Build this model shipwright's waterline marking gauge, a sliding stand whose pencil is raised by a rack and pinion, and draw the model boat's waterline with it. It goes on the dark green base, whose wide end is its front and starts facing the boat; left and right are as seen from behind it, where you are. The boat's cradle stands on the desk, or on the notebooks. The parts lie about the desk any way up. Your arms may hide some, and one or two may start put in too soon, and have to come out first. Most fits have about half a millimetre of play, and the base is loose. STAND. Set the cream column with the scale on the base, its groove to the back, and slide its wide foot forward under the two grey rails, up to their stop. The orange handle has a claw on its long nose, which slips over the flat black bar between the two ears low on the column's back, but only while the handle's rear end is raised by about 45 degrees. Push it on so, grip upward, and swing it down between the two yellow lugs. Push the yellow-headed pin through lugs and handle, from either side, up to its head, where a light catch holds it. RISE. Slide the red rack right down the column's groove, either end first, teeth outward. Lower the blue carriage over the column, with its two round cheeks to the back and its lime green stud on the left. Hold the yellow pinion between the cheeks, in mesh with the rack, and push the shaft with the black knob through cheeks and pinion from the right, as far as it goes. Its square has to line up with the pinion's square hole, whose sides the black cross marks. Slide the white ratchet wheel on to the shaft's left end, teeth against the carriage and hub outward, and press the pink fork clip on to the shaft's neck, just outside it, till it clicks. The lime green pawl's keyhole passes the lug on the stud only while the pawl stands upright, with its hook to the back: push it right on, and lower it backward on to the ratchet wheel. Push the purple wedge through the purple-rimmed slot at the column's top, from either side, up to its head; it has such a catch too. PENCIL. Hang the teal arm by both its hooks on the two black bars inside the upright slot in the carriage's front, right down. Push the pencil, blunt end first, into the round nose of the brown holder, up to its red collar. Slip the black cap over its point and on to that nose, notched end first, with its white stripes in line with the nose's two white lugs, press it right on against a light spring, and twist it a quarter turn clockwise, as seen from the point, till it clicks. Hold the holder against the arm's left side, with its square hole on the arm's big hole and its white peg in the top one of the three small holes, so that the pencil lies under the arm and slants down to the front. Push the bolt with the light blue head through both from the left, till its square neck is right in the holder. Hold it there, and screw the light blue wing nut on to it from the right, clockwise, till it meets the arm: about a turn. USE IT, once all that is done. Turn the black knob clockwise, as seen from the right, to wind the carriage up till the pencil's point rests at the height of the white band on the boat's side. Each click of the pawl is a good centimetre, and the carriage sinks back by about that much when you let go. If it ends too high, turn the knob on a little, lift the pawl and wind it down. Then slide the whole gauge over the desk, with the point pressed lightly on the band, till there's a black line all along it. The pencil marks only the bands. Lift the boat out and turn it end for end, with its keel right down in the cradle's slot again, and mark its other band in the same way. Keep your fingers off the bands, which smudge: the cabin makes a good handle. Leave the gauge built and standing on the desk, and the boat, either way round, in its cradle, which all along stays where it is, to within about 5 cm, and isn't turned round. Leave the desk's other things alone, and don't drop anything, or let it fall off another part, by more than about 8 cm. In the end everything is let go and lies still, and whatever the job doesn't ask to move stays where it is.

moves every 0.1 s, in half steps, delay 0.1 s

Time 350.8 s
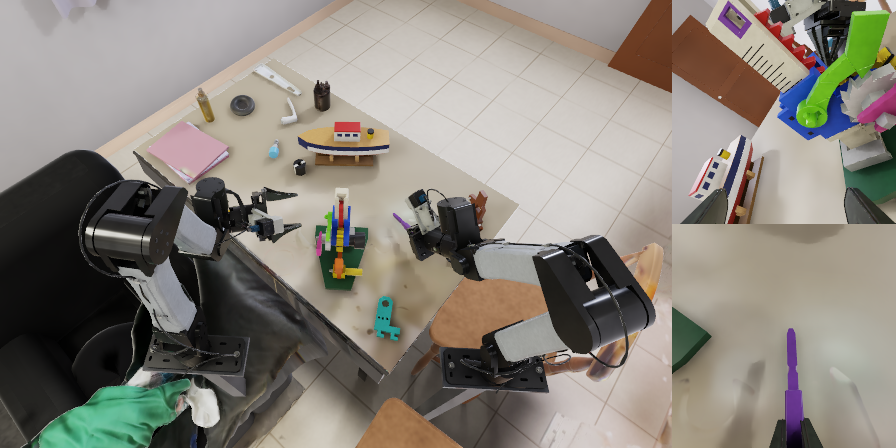C558 R540707370458568560582499558010 L474688371596510525511569429069

R464452501505442497491 L480458515454500480500
R462452499504442501491 L480454515456500480500
R465448493505440505491 L480452515458500480500
R465446489505440507491 L480454513456500480500
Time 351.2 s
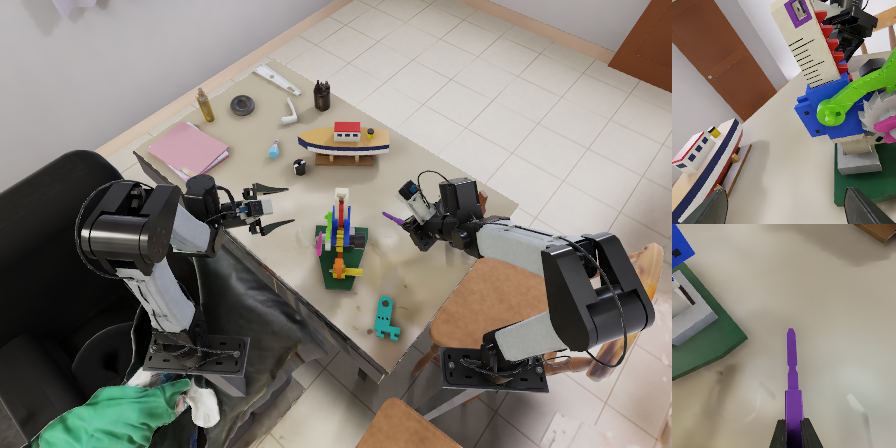C558 R535701370446571545564500577010 L470685374596508527521547414069

R467436487509440511491 L478454513456500480500
R467428487510440516491 L478454515456500480500
R470418484511442520491 L478456513458502480500
R470412482515442524491 L480458511458502480500
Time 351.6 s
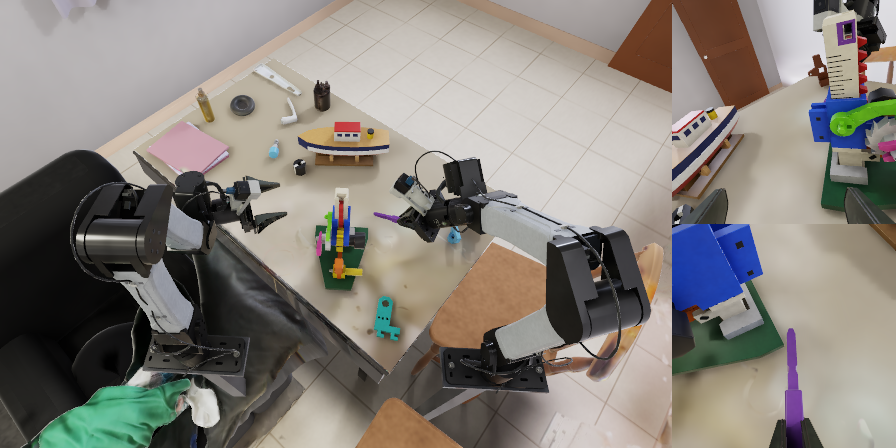C558 R532693368434570527542503591010 L465683376595506529528521406069

R474404480516444530491 L490464511458506480500
R476398481518446533491 L501472510456508482500
R482424487518460529491 L505480507467508487500
R475426489520466529491 L511492506465510489500
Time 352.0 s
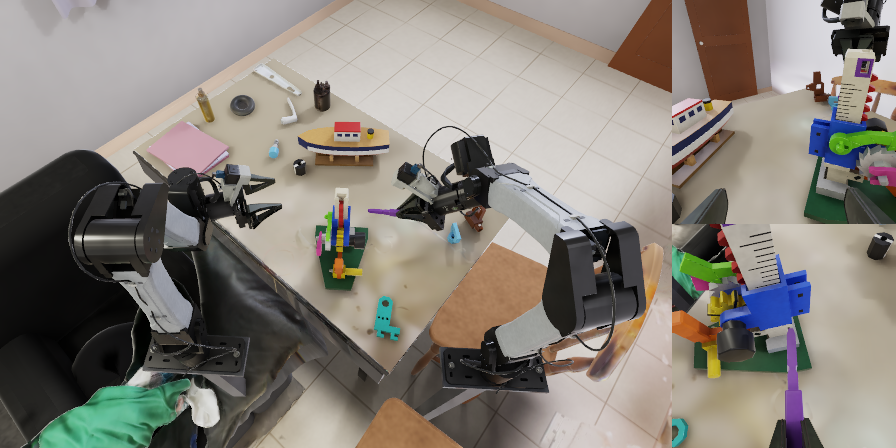C558 R529680365423562513519503598010 L464680376596503528528498404069

R474428482514470528491 L517498506463512489500
R461436489511476526491 L521502509457514488500
R448448495511482522491 L525502508456514486500
R459470492504488517491 L527500506455516488500
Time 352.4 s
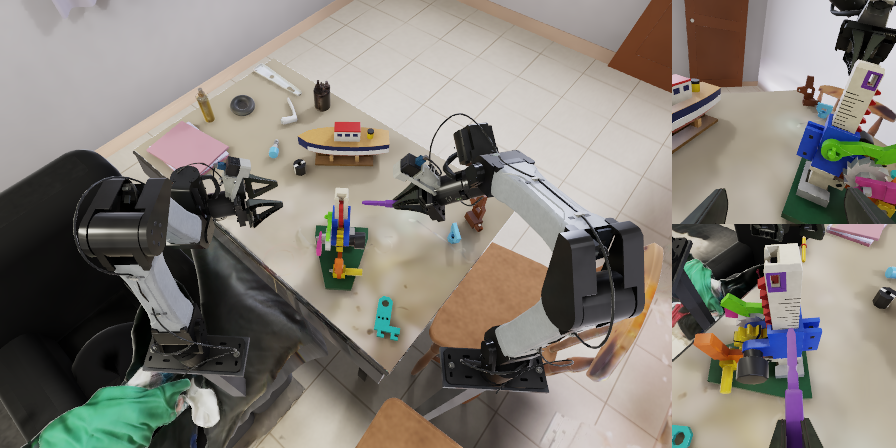C558 R524672365416554509508496600010 L465681377597503525525477406069

R475480489496492512491 L527504506449516487500
R489486492495496509491 L525504506449516489500
R493486495497496508491 L526506504449516489500
R493486493497496508491 L528504504451516491500
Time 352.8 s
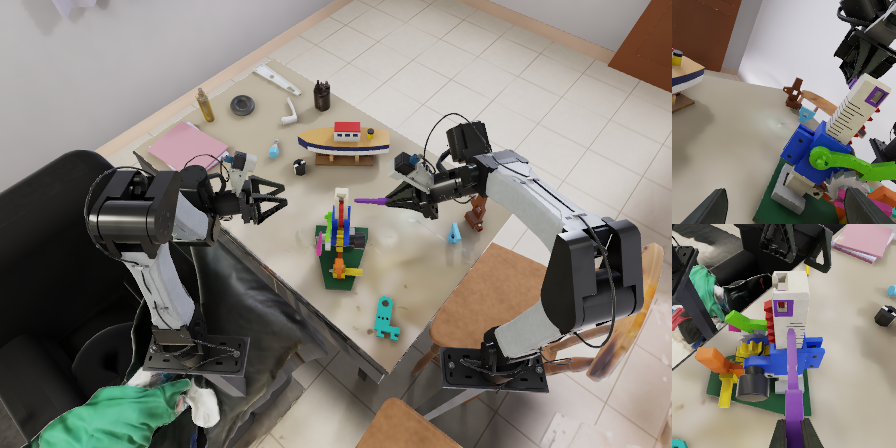C558 R522671364415553508507496600010 L468684378598502519518451415069

R493486493499496508491 L528506502451516491500
R493490493497496508491 L528506502453516491500
R495492495 L526508502451516491500
R496496497 L526510502448516493500
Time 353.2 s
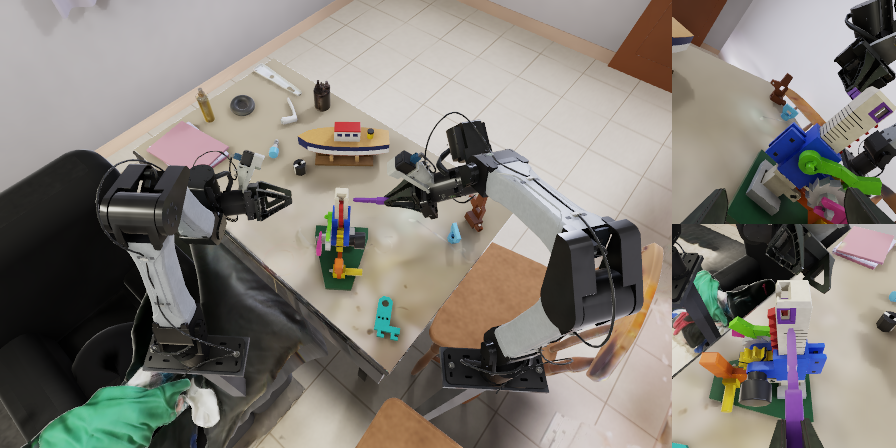C558 R521669364414550506505497600010 L471686378599502514511431429069

R498498498 L526510500448516495500
L528510500450516495500
L528512500452516495500
L528514500450514497500
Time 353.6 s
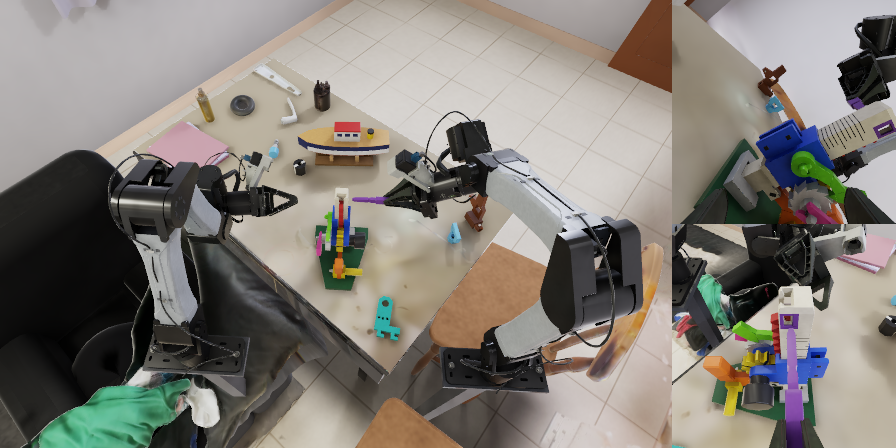C558 R521669363413549505505498600010 L474689378600502508505414450069

L527514498450514497500
L527512498452516497500
L527516498450516499500
L531514496452516499500
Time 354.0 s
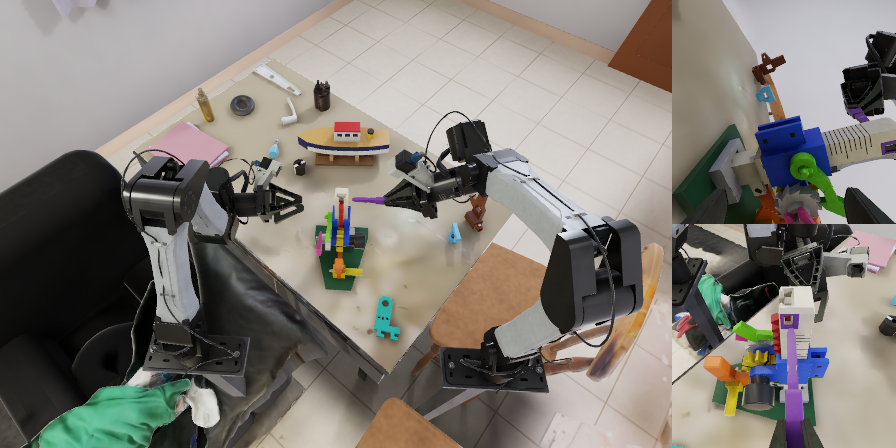C558 R521669363413549505505498600010 L477693378600502503502403475069

L535510495460514498500
L529506496472512500500
L528504500480508501500
L526498504494506499500
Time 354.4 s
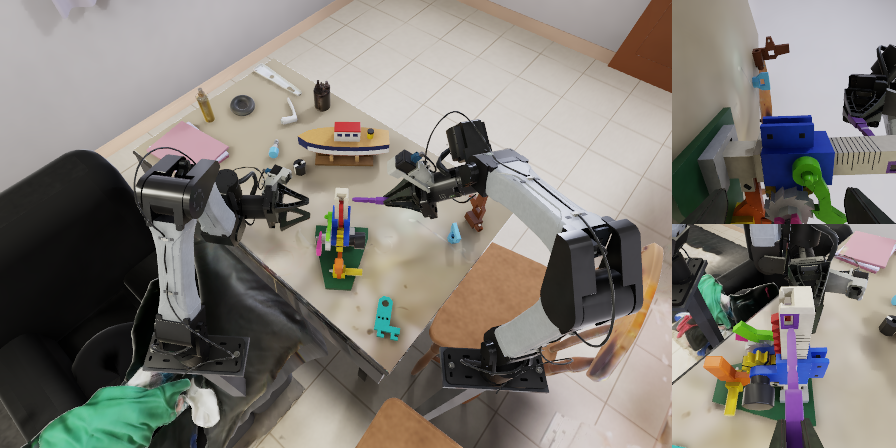C558 R521669363413549505505498600010 L481695376600502498502400495069

L528494504
L529496506498504500500
L527498506
L529496508
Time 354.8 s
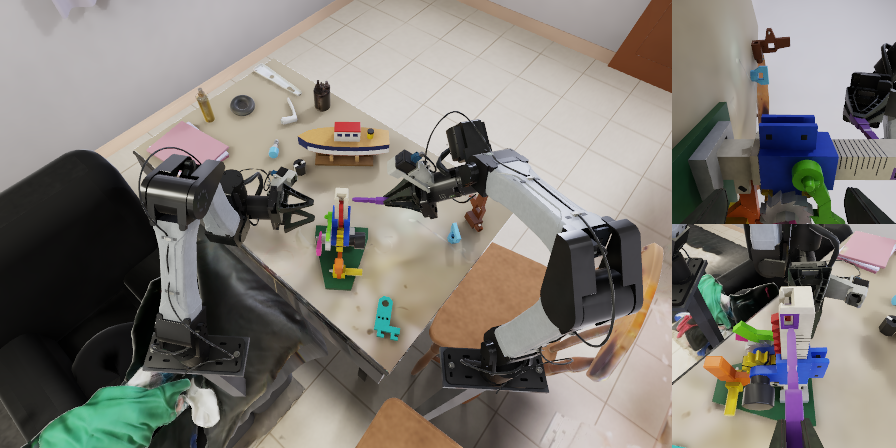C558 R521669363413549505505498600010 L484695375600501495501400497069

L525496510
L519496511
L512496512
L511496512
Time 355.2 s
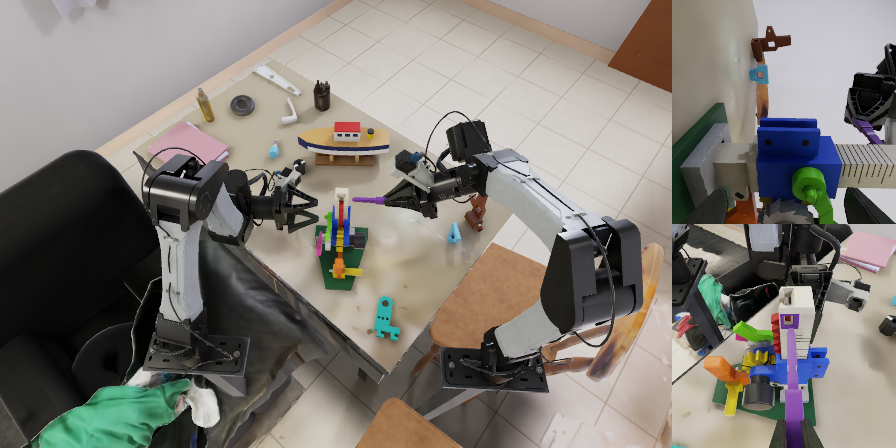C558 R521669363413549505505498600010 L486695375600501495501400497069

L511496512
L509498507
L506502503
L504502503
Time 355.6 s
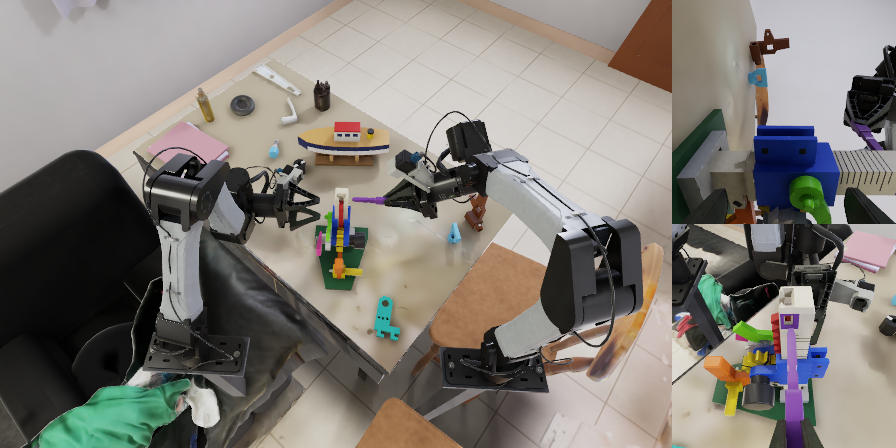C558 R521669363413549505505498600010 L487694376600501495501400496069

hold
hold
hold
hold
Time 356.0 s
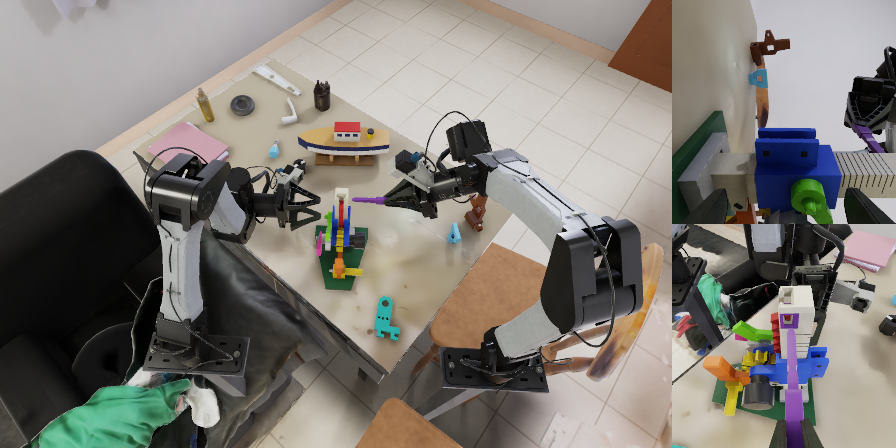C558 R521669363413549505505498600010 L487695376600501495501400496069

L518500499
L533500496500502498500
L531500498
L526500502
L522498503
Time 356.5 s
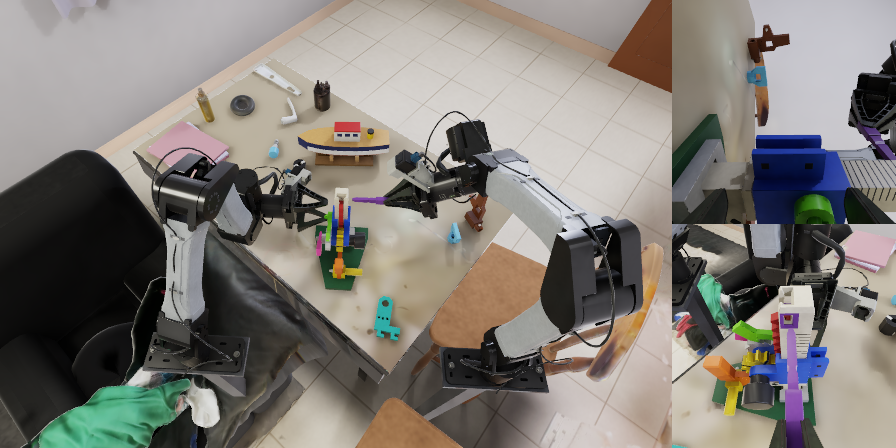C558 R521669363413549505505498600010 L492695376600501493501400495069

L524496503
L516498502
L514498504
L514500504
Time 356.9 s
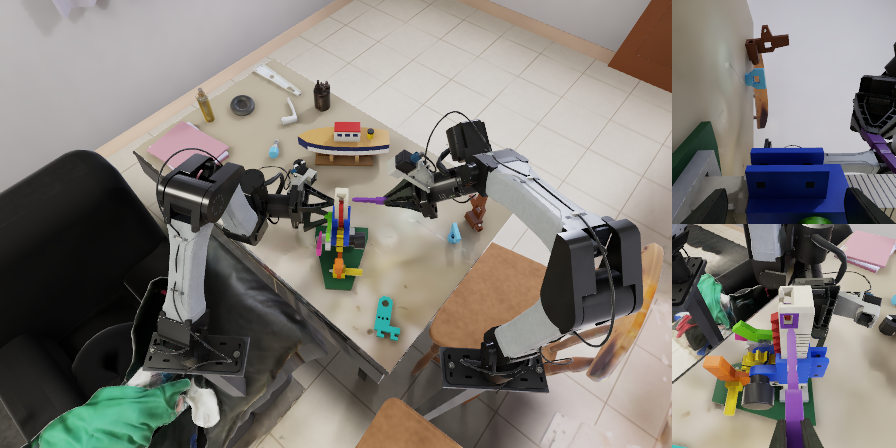C558 R521669363413549505505498600010 L495695375600501493500400494069

L516500502
L516500500
L514500502
L508500503
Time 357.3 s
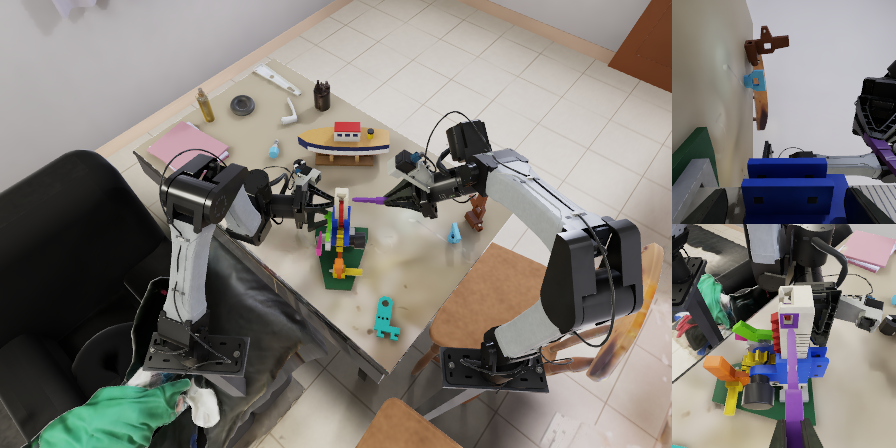C558 R521669363413549505505498600010 L498695375600501493500400494069

L503500505
hold
hold
L500500502496500499460
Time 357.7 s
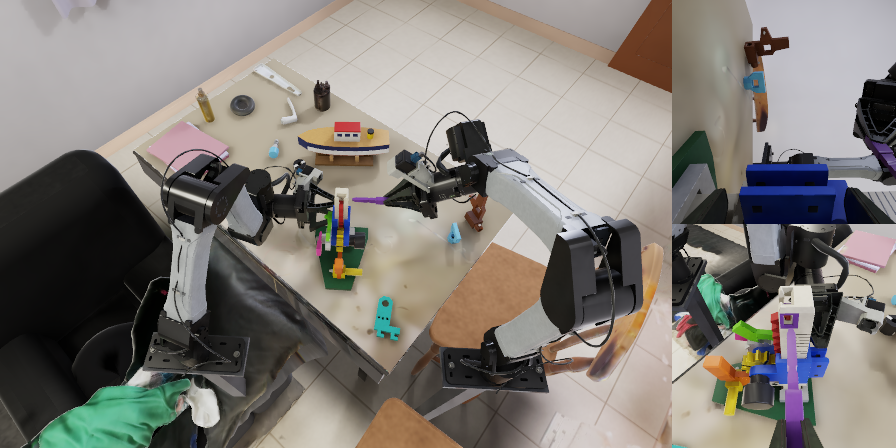C558 R521669363413549505505498600010 L498695376600501494500400494069

L500500500496500499460
L500500500498500500460
L498500500498500500460
L498498500500500500460
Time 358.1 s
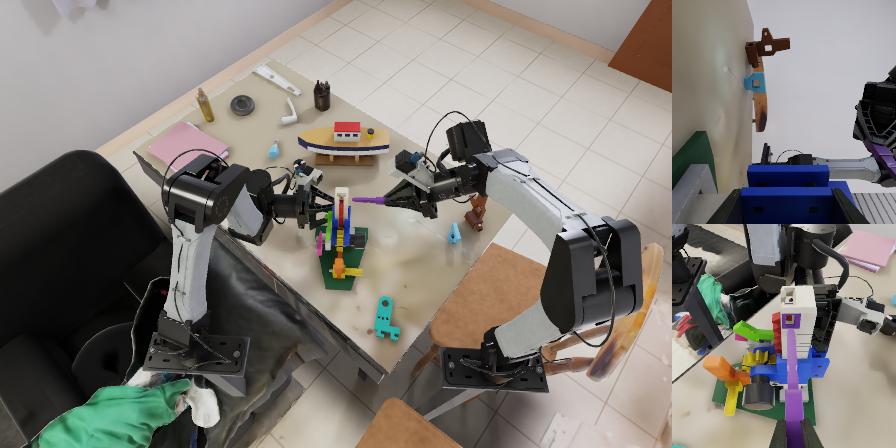C558 R521669363413549505505498600010 L499695376600501494501400496049

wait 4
R496500501
R490498501498502500491
R490498501
R494498503
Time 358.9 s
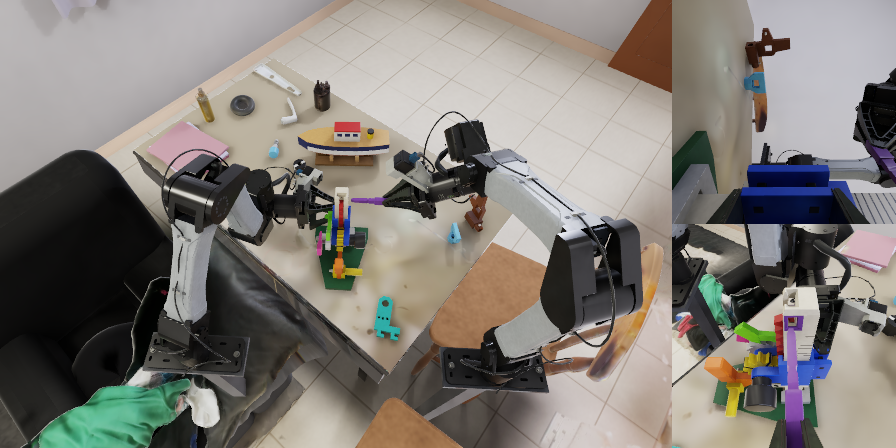C558 R520669363413550505505499600010 L499695376600501494501400496049

hold
hold
hold
hold
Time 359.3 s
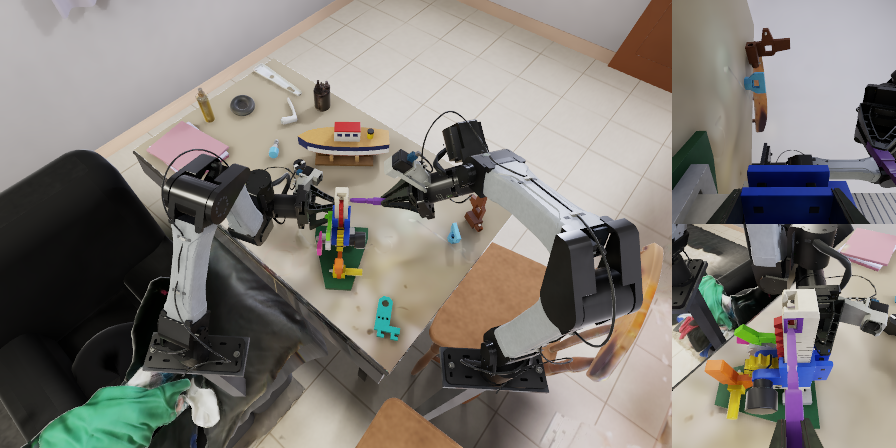C558 R520669363413550505505500600010 L499695376600501494501400496049

hold
hold
hold
hold
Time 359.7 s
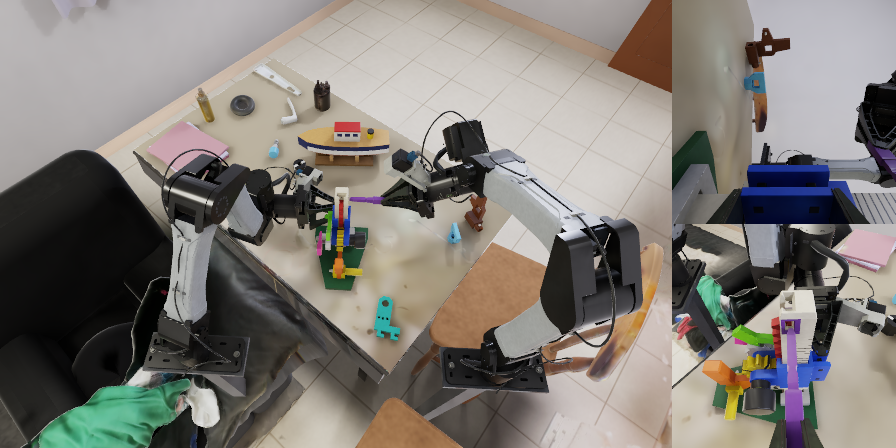C558 R519669364413550505506499600010 L499695376600501494501400496049

hold
R498498498
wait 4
R498500500
R496500499
R494500499
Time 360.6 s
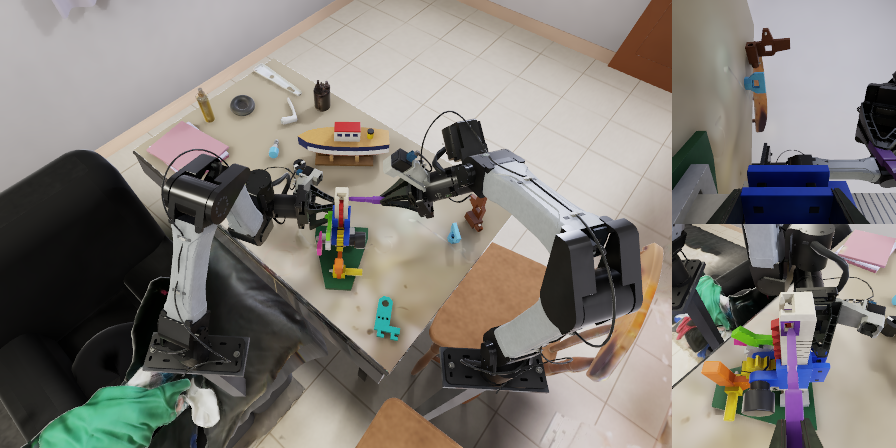C558 R519669364413550506506499600010 L499695376600501494501400496049

R494500497
R492500499
R490502499
R492502499
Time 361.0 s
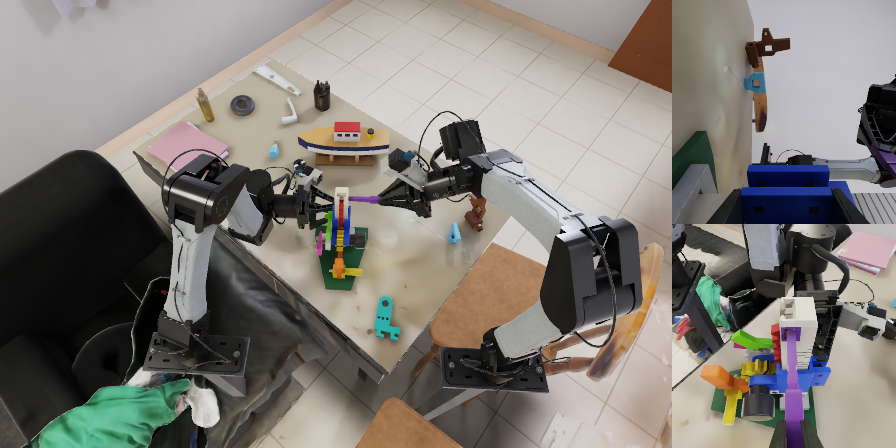C558 R517669364413549505505498600010 L499695376600501494501400496049

R496502499
hold
hold
hold
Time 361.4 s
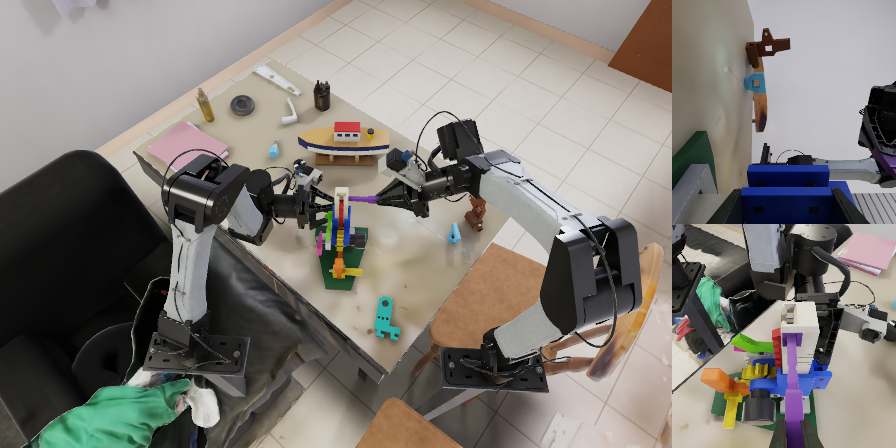C558 R517668364413549505505499600010 L499695376600501494501400496049

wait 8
R482496498501496504506
R468490496503494506500
R469492494499494506500
R469492494497496506500
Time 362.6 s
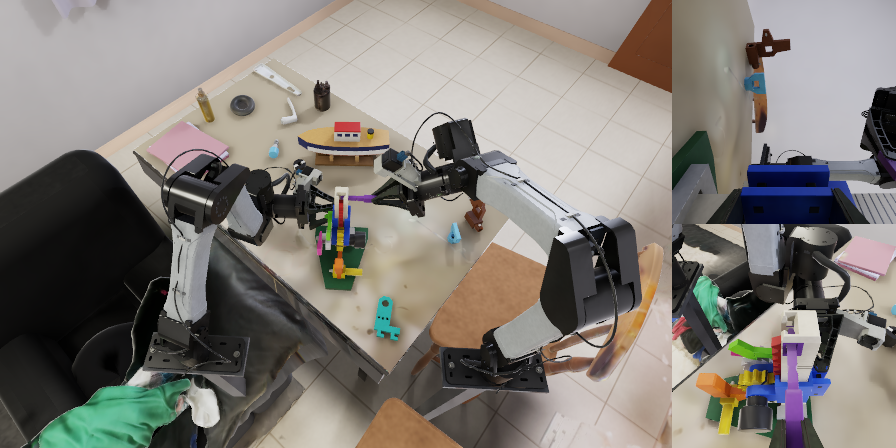C558 R514668364413550506505496600010 L498695376600501495501400496049

R467492493497496508500
R471494494495496507500
R475492492495496507500
R475492494495494507500
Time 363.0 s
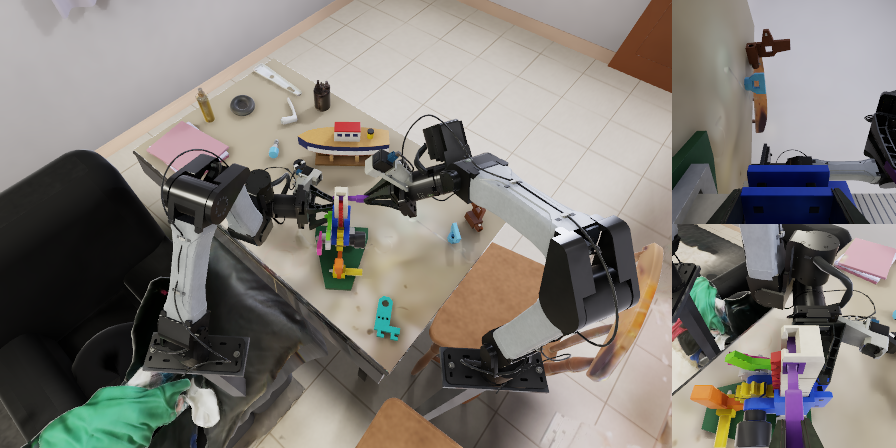C558 R510668364413549507505496600010 L498695376600501495501400496049

R473492494497494508500
R475492494497494508500
R477492495497496506500
R477490495497494506500
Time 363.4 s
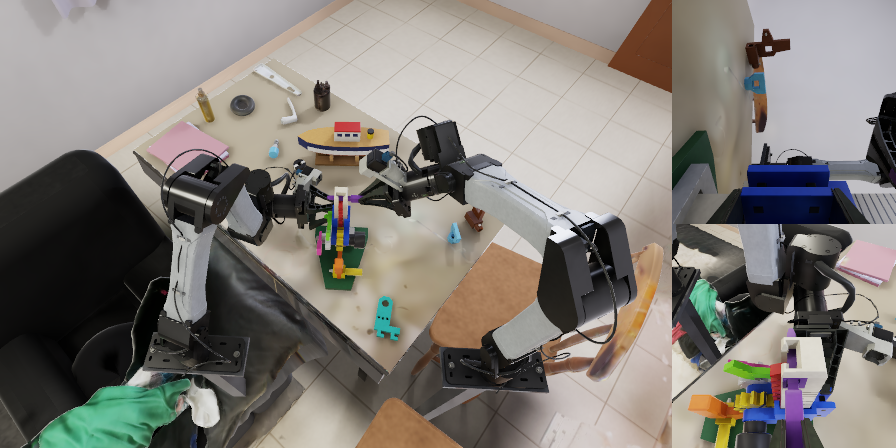C558 R508668364413549507505496600010 L498695376600501495501400496049

R478490495497494506500
R482490496497494506500
R486490496497496506500
R486490496499494506500
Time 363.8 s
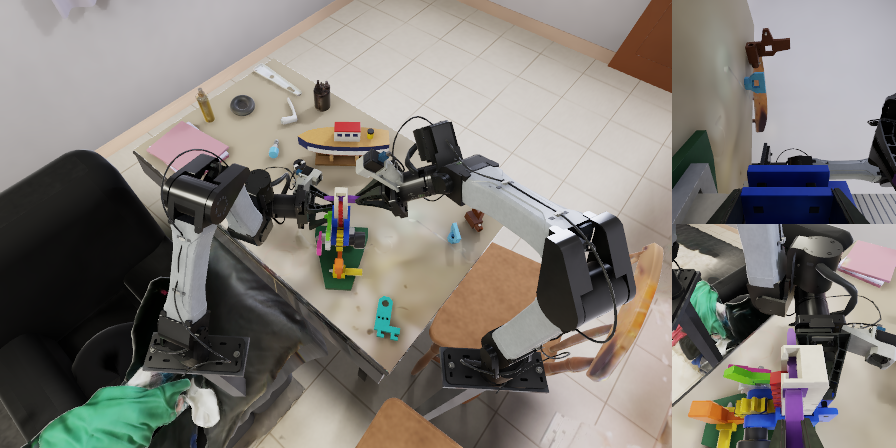C558 R507668364413549506506497600010 L498695376600501494501400496049

R486490496499494506500
R486490496499494506500
R488490496499494506500
R488490496499494506500
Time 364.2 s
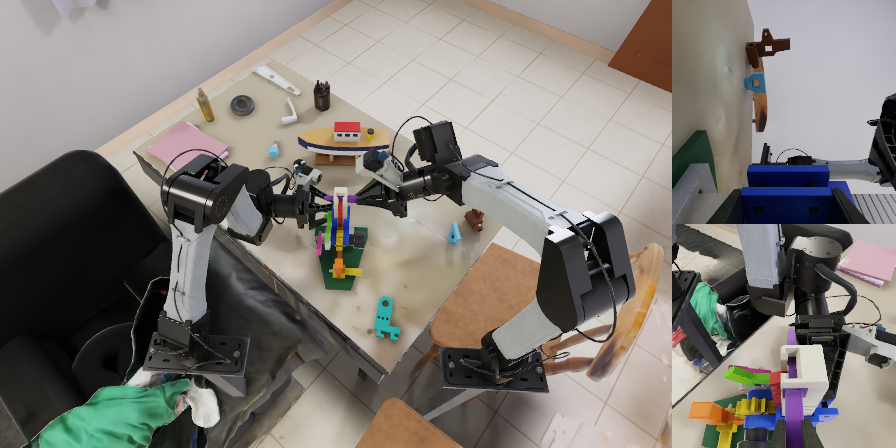C558 R506669364413548506505498600010 L498695376600501494501400496049

R490490497501494504500
R490490497 L504500499
R492490497 L504500499
R492492497 L504500499
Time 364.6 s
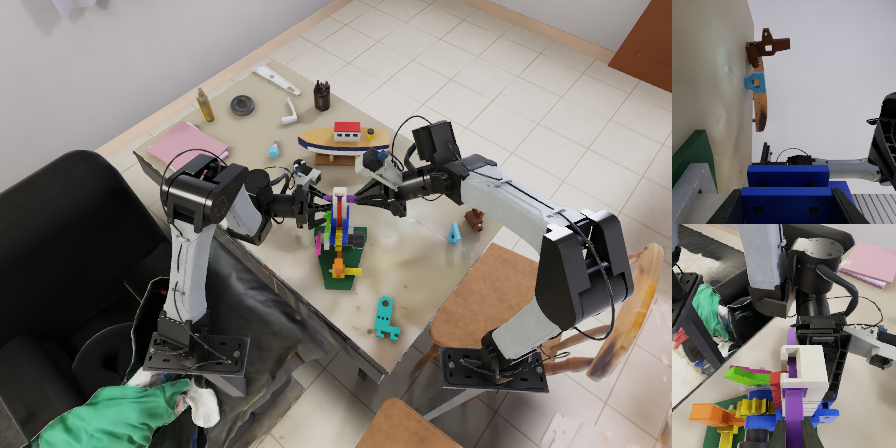C558 R506669364412548505505498600010 L498695376600501494501400496049

R493490495 L504500499
R493490495 L504500499
R493490495 L504500499
R493490495 L504500499
R493492495 L504500499
R493492495 L504500499
R487490494503494505490 L504500499
R481490491503492505490
R483492492503492505491
R483492492503492505491
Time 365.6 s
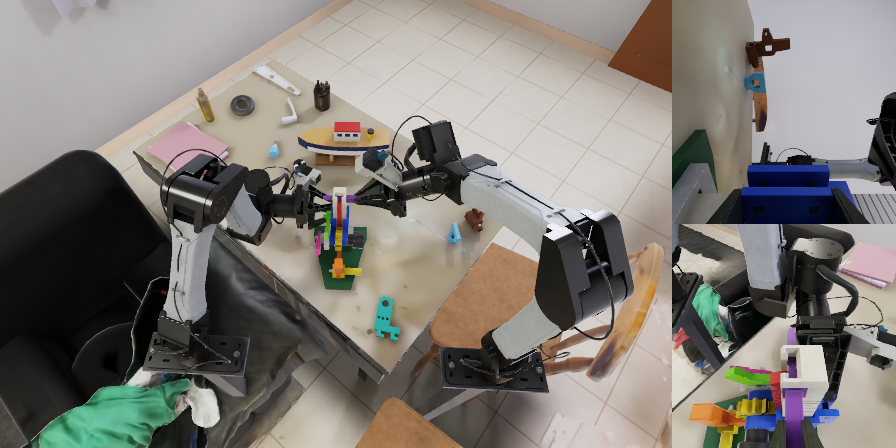C558 R506669364412548505505498600010 L498695376600501494501400496049

R481492489502492502491 L504500499
R481492489502492502491 L504500499
R483492490502492502491 L504500499
R483492490504492503491 L504500499
R483492490504492503491 L504500499
R483492490504492503491 L504500499
R483492490504492503491 L504500499
R483492490502492502491 L504500499
R483492490502492502491 L504500499
R483492490504492503491 L504500499
R483492490504492503491 L506500497
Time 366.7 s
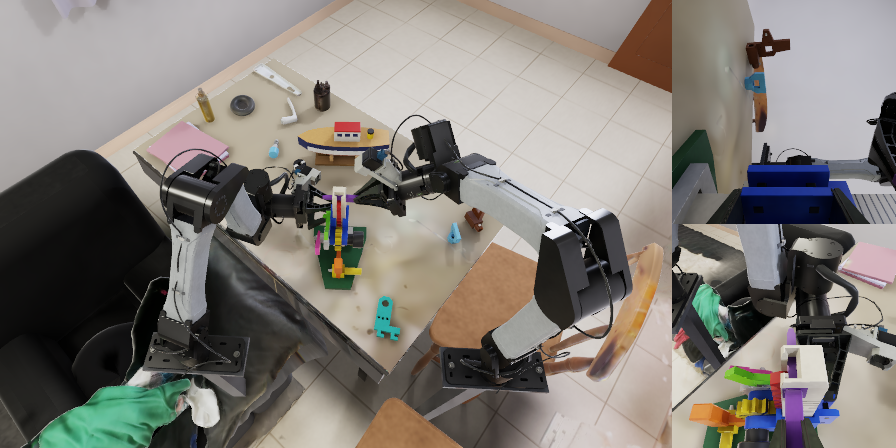C558 R506669364412548505505498600010 L498695376600501494501400496049

R483492490504492503491 L506500497
R483492490504492503491 L504500499
R484492488504492503491 L505500497
R493496495502496502514 L506500497
R502500500500500500500 L505500497
R502500498500500500496 L504500499
R515510508499506496487
R515510508499506496509
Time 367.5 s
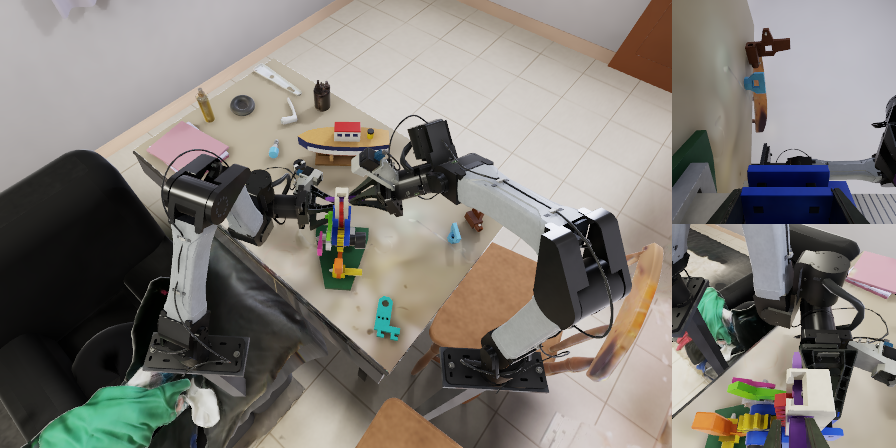C558 R504667364411546503502497600010 L499695376600501494501400496049

R514510504497504495513 L496500501
R516512504497506495507 L496500501
R515512506499506494500
R515512506499506494500
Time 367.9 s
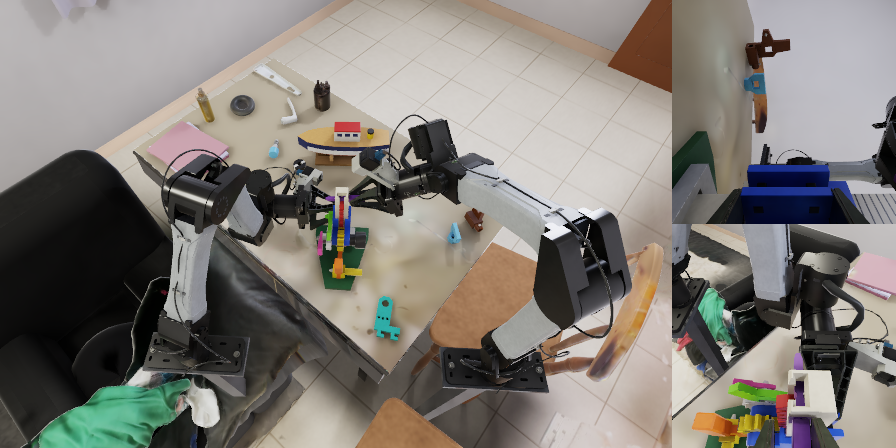C558 R504667363411546503501497600023 L499695376600501495501400496049

R513512506499506496500
R509508507501504496500
R509508505
R534498503499504496500
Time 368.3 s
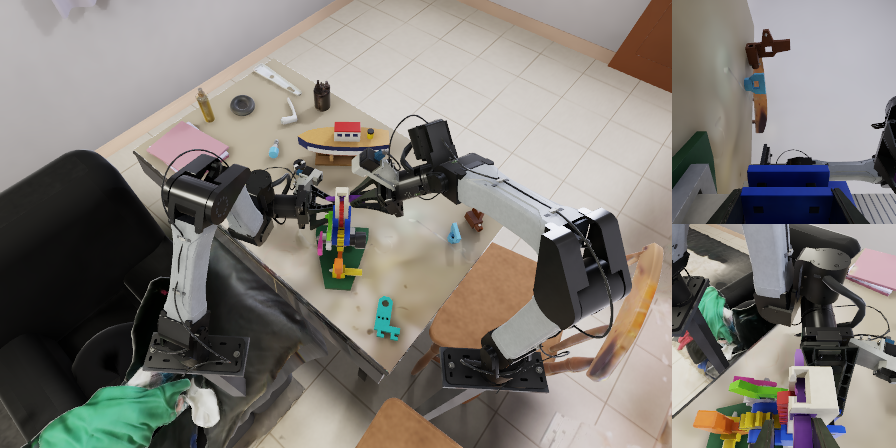C558 R504668363412547503502498600023 L499695376600501495501400496049

R554486501499504496500
R557474480506498497540
R544456458516488500540
R525454433524478499521
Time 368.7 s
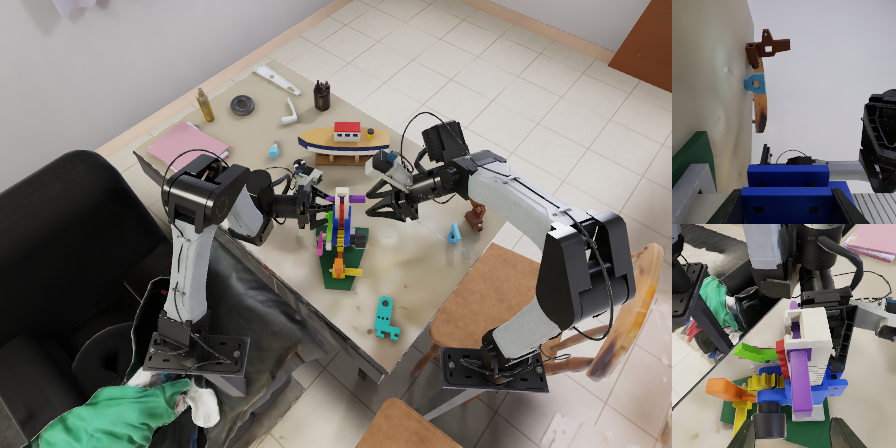C558 R514669360416553502506505600062 L499695376600501495501400496049

R515470421525472497500
R508486424523474497500
R502506428522472489500
R496520425523468481500
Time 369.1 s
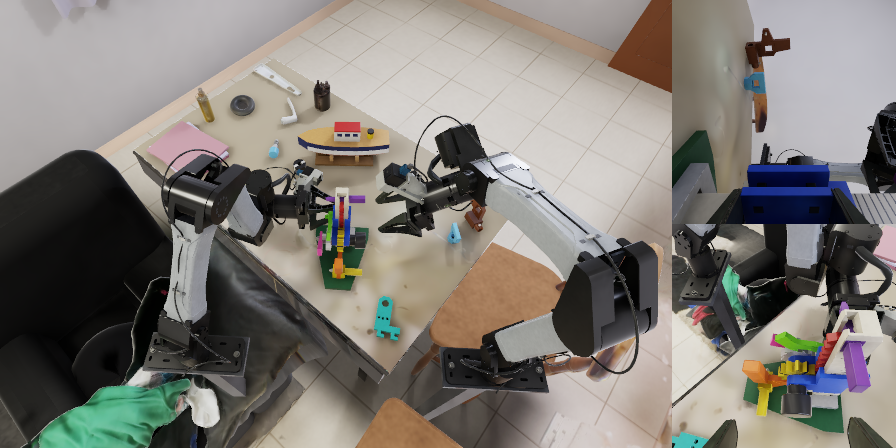C558 R517666349417556498495496600065 L499695376600501494501400496049

R493530436528466476500
R491534450532468474500
R494536459532468472500
R495536461532468470500
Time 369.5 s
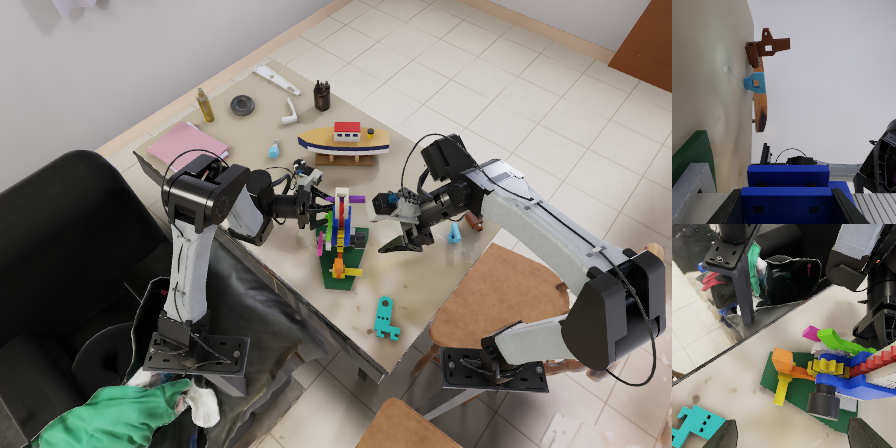C558 R515670341427567492476486596065 L499695376600501494501400496049

R499532465532468470500
R500528468534468472500
R502524472534468472500
R504520474534466472500
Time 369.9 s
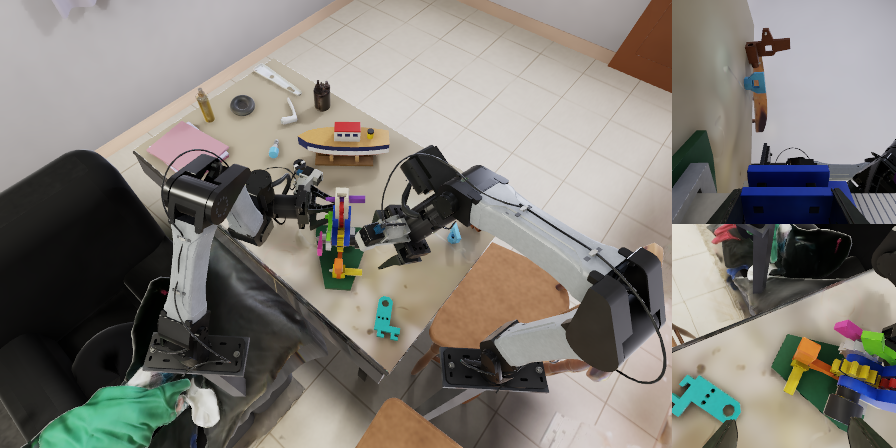C558 R514676335440579491458478588065 L499695376600501494501400496049

R505516477534466474500
R505510480536464477500
R504506482536464477500
R504502484536464477500
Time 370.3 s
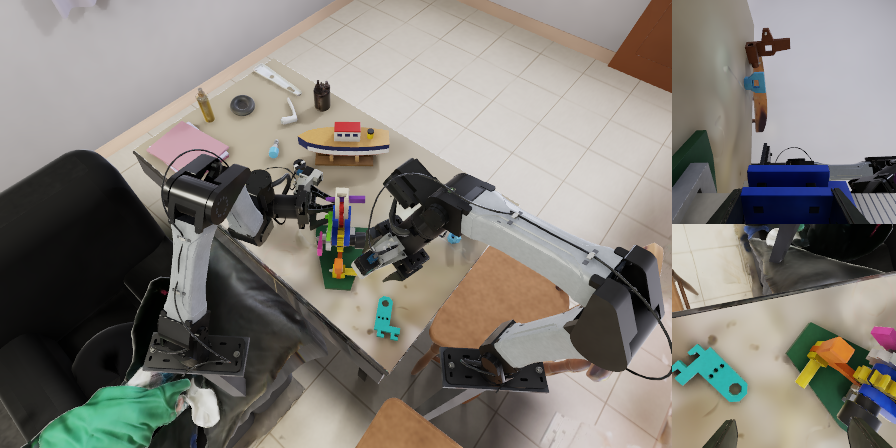C558 R516680330454589492439475575065 L499695376600501494501400496049

R504498488537464479500
R505498491535464479500
R509504491533462478500
R509510493529462478500
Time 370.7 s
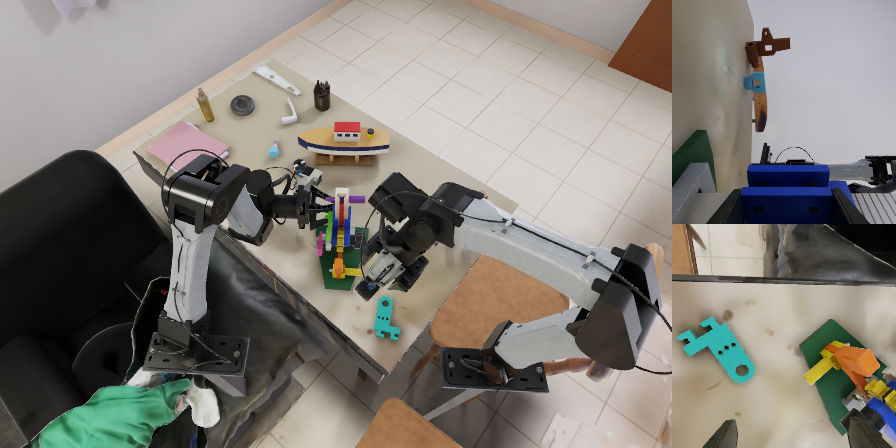C558 R517682326467594498423475559065 L499695376600501494501400496049

R515528496524462475500
R519546497516462470500
R525564495509462465500
R532576490504460460500
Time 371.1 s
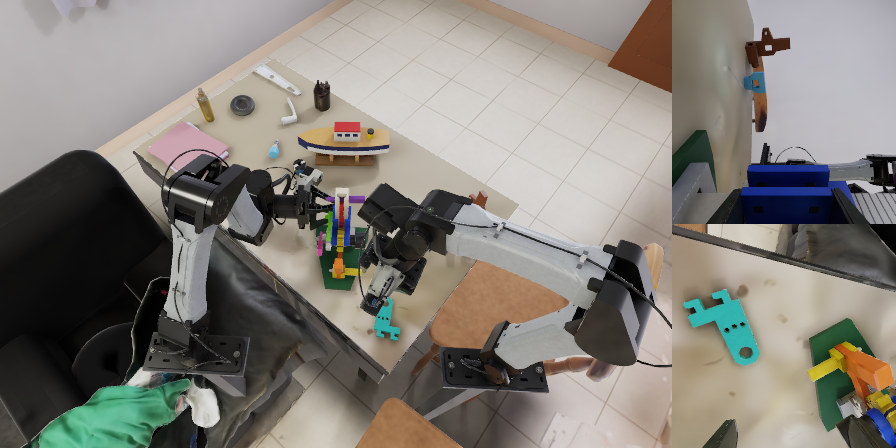C558 R519687326479598502411480542065 L499695376600501494501400496049

R528556490502470470500
R524550489501474476500
R521546491501476480500
R522552489499476480500
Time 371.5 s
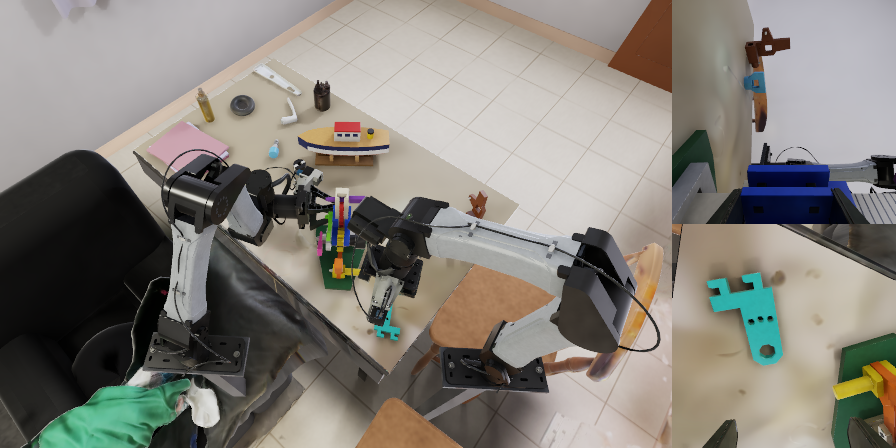C558 R522695326492600501405492530065 L499695376600501494501400496049

R516538490500482484500
R509532491499486490500
R507530493501490492500
R509534491499492492500
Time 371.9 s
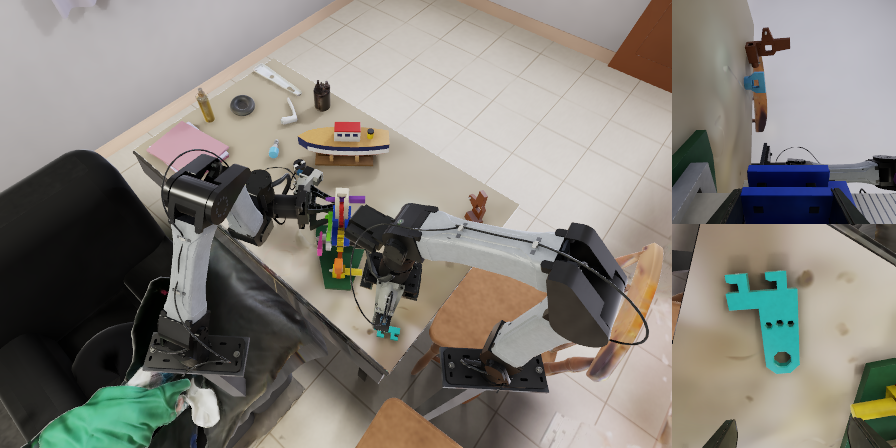C558 R523699326497600500403497525065 L499695376600501494501400496049

R509532491499492492500
R507530491499492494500
R507530491499492494500
R508530489499494494500
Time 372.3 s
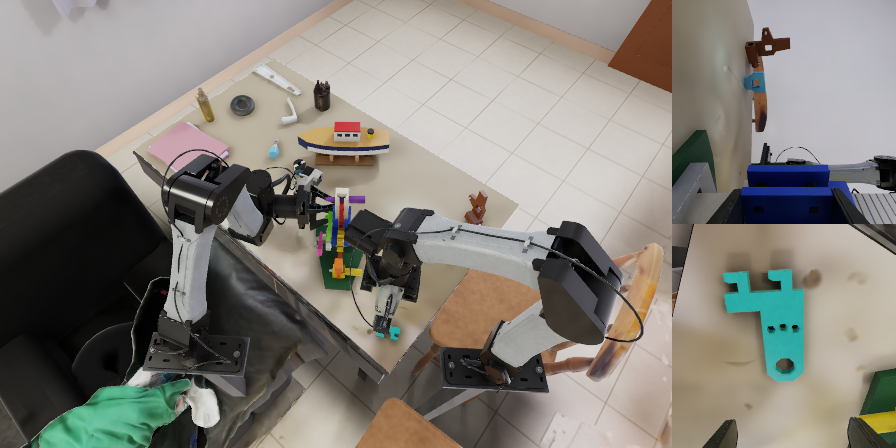C558 R524702326498600501403498523065 L499695376600501494501400496049

R508524489499494494500
R508518489499494494500
R505514491499494496500
R505512491499496496500
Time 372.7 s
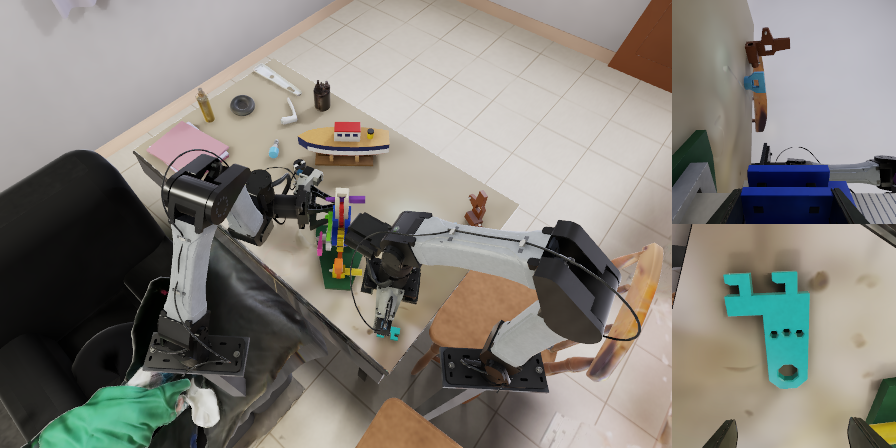C558 R524704325499600501403498522065 L499695376600501494501400496049

R505512491499496496500
R505512491499496496500
R503510492
R503506496
hold
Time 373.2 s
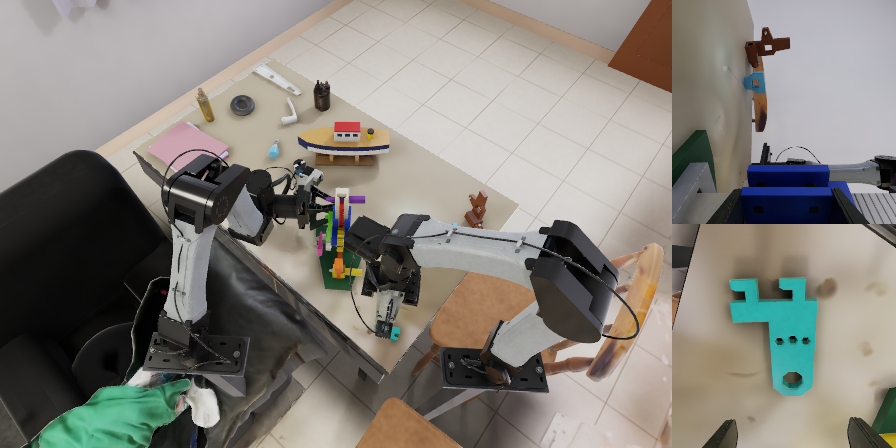C558 R525705324500600500402500521065 L499695376600501494501400496049

hold
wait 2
R498518500
R498532500
R503530496
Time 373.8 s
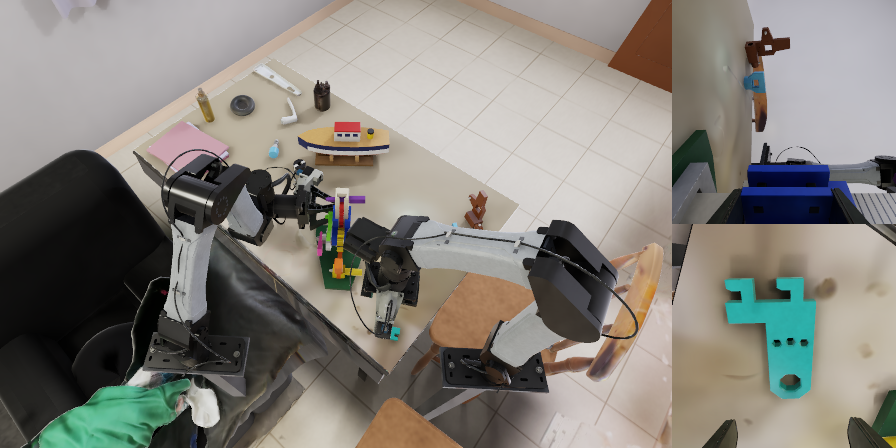C558 R524708325499600501402499521065 L499695376600501494501400496049

R505526497
R500522498
R500524498
R502518498
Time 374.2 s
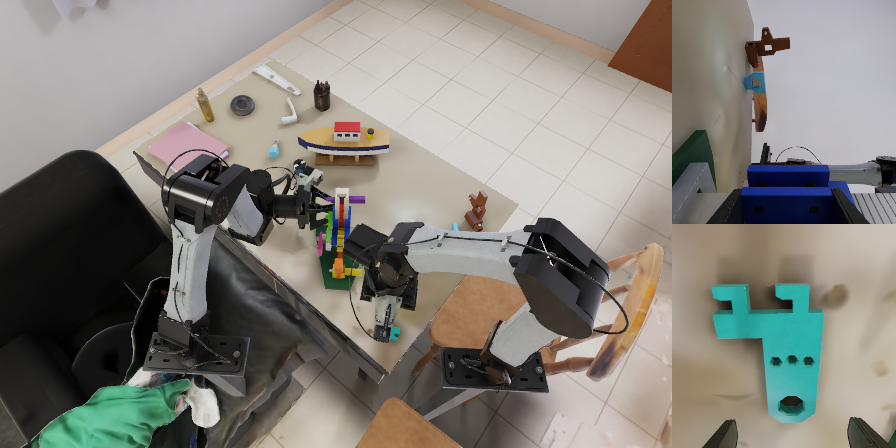C558 R524712324500600500402500520065 L499695376600501494501400496049

R502514498
R502514500
R502516500
R502516500
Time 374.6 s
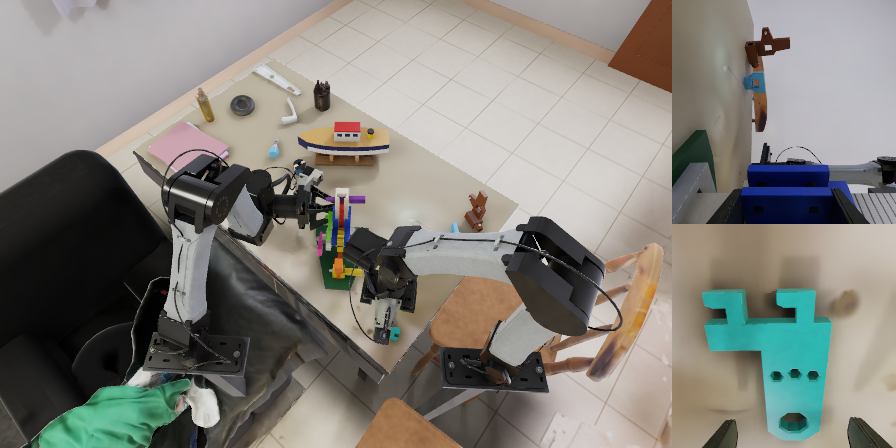C558 R524715324500600500402500520065 L499695376600501494501400496049

R502514500
R502508500
hold
hold
